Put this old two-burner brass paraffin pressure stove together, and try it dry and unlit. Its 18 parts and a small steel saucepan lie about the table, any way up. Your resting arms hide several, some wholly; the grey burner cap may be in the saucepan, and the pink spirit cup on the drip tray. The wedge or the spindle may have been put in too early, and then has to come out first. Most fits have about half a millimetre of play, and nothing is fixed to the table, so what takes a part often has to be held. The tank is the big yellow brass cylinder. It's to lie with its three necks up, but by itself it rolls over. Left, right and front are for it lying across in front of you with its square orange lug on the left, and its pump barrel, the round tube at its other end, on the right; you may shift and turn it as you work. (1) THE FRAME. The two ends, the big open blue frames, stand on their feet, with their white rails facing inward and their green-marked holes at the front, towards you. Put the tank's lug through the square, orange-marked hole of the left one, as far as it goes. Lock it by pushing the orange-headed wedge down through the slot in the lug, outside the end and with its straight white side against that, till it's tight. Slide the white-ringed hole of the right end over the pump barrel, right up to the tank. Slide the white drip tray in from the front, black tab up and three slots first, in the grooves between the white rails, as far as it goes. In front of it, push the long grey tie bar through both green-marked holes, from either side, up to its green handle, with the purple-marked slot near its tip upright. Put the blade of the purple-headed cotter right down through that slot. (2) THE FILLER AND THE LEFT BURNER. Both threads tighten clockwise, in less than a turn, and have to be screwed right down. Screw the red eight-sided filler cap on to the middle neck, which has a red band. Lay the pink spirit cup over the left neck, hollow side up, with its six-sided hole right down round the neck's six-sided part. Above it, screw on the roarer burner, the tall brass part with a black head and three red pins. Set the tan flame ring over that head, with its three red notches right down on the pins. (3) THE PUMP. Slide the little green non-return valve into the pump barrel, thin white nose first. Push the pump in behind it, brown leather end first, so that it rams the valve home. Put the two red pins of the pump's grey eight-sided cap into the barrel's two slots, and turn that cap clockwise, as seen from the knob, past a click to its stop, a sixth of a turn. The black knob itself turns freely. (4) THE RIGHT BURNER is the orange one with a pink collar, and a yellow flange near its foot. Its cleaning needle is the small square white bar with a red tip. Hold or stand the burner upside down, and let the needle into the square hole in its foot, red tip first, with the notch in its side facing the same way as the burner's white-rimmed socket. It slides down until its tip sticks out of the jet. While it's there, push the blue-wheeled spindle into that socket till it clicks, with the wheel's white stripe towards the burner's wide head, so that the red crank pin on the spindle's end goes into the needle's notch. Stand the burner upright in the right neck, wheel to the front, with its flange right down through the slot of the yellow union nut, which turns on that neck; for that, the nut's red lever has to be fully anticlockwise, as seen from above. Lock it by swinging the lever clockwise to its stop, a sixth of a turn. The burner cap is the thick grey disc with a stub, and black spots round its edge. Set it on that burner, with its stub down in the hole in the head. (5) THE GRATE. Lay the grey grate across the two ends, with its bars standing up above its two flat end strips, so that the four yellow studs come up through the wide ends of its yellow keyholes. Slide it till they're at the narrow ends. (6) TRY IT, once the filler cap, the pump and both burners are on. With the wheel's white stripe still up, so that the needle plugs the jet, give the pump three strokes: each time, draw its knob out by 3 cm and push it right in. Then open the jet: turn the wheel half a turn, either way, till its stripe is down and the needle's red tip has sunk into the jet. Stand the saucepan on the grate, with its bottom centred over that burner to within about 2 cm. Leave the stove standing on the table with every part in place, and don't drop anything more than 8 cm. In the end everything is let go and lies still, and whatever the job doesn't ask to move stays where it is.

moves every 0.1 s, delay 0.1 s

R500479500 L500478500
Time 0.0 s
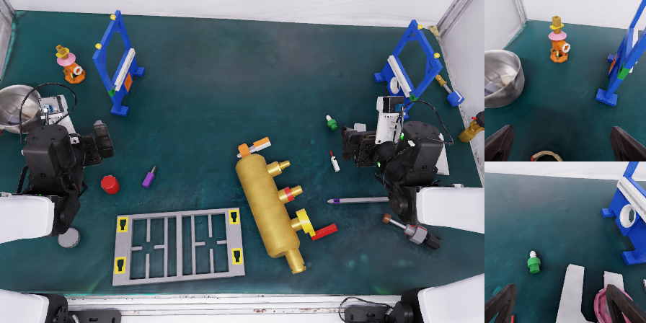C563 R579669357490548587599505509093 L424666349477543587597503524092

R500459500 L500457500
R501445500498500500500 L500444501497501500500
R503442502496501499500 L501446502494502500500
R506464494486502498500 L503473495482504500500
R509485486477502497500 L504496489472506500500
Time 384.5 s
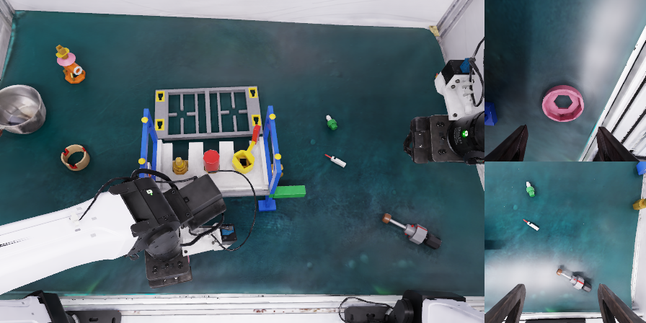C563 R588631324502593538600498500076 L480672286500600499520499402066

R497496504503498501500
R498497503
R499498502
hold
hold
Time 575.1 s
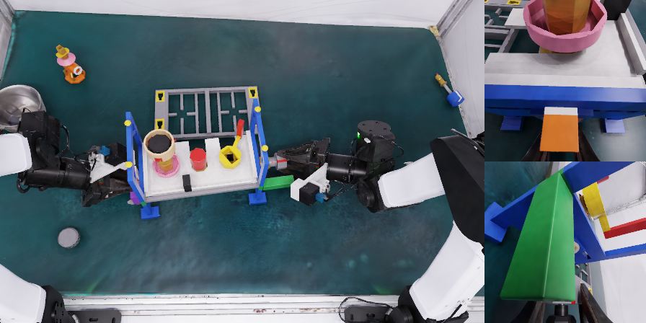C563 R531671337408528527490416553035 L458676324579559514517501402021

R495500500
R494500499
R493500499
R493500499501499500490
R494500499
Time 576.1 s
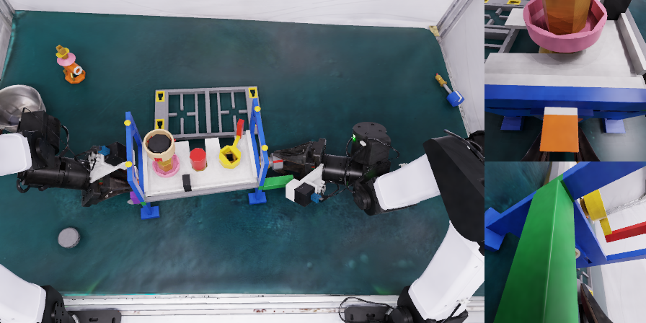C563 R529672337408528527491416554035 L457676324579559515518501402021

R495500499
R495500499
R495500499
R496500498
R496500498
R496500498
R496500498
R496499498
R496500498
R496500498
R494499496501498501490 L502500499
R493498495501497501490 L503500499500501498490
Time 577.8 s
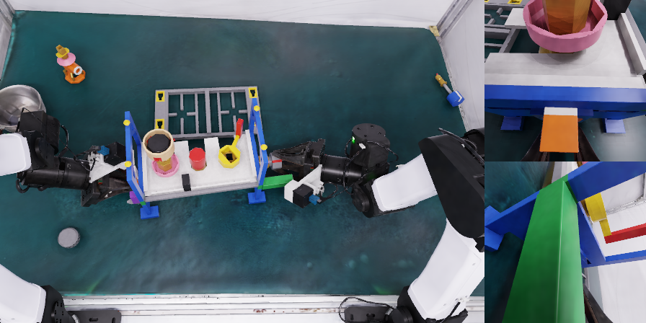C563 R528672337408526528491414550035 L457676324579559515518501402021

R489497490501495502490 L507499498499501497490
R493497491500495502490 L508499498499501497490
R493497491500495502490 L508499498499501497490
R493497491500495502490 L507499498499501497490
R493497491500495502490 L507499498499501497490
R492497491500495502490 L507499498499501497490
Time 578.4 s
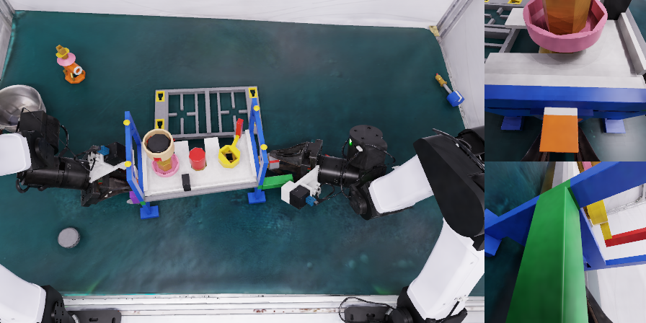C563 R527672337408526529491414549035 L457676324579559515518501402021

R493497491500495502490 L507499498499501497490
R493497491500495502490 L507499498499501497490
R493497491500494502490 L507499498499501497490
R493497491500494502490 L507499498499501497490
R493497491500494502490 L507499498499501497490
R493497491500494502490 L507499498499501497490
R496499495500497501490 L507499498499501497490
R500500500500500500490 L507499498499501497490
R500500500500500500525 L507499498499501497490
R499500499500500500525 L507499498499501497490
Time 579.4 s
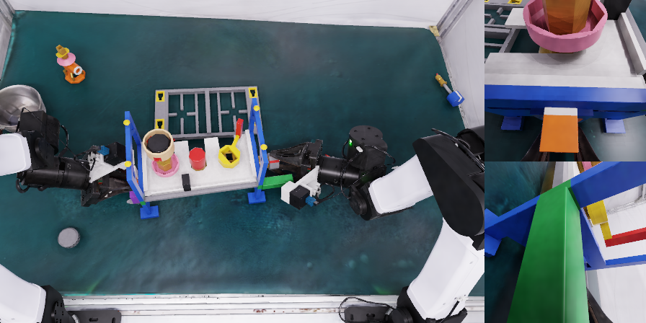C563 R527672337408526529492413549035 L457676324579559515518501402021

R499500499500500500523 L507499498499501497490
R505501502 L505499497499501497490
R508503504498503500500 L504499497500501497490
R508503504498503499500 L503499497499501497490
R511502502498502499500 L503499497499501497490
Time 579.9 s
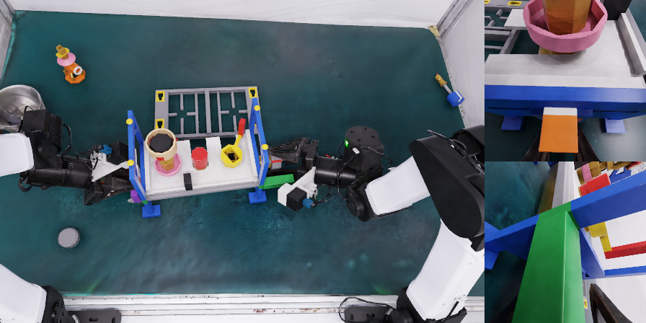C563 R524671336407525527491413548058 L458676325579559515517502402021

R514501500 L503499497500501497490
R516500497 L503499497500501497490
R513497496 L503499497499500497490
R511493496 L503499497499500497490
R510493496 L503499497499500497490
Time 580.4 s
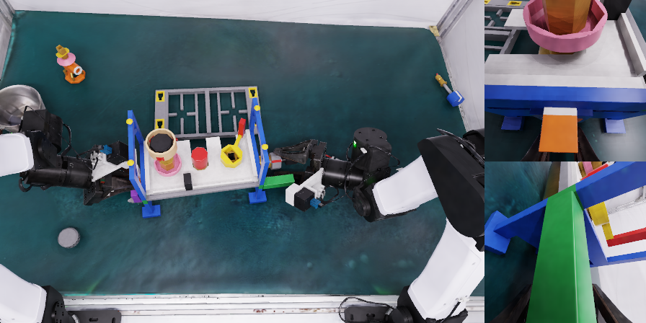C563 R529672336408526529492414551058 L458676325579559515517502402021

R510494496 L503499497499500497490
R510495496 L502499497
R509495496 L502499498
R506495497 L502499498
R503496498 L501499498
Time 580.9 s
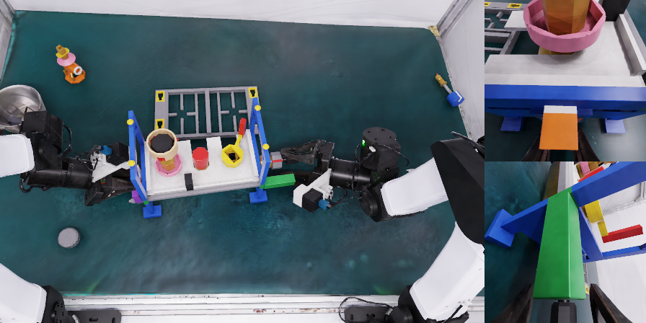C563 R532671335408526529492414550058 L459676325580558515517501402021

R502497498 L501499498
R502497499
R502497499
R502497500
R501498500
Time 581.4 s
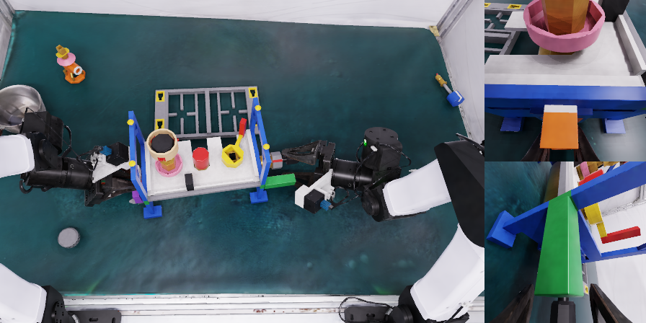C563 R533670334408526528491414550058 L459676324581557515517501402021

hold
hold
hold
R498480512
R496462524
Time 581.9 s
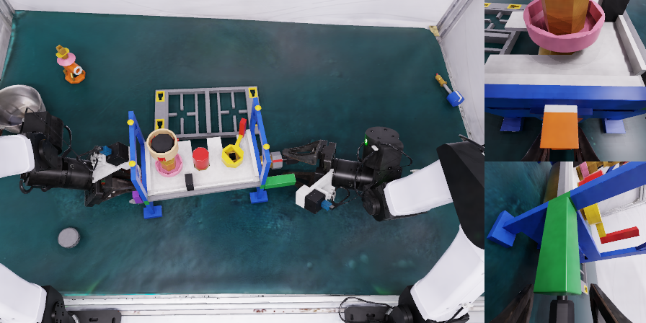C563 R533670334408526528491414550058 L459676324581557515517501402021

R495442530499500500496
R496437528496500499500
R498438518489501498489
R500446506481501497491
R502467495473501495495
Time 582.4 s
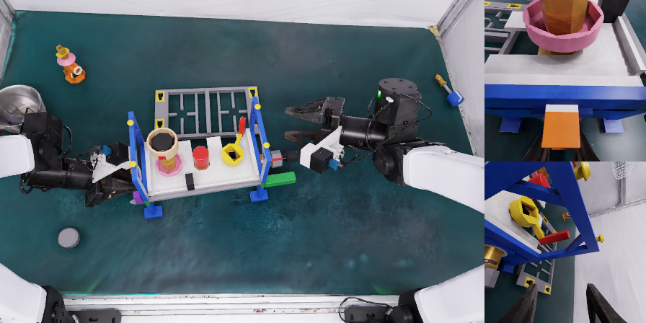C563 R531644345407524528491412546049 L459676324581557515518500402021

R502484488468501495500
R503510485465500494500
R503526484465500494500
R502540487467500494500
R502549489468500495500
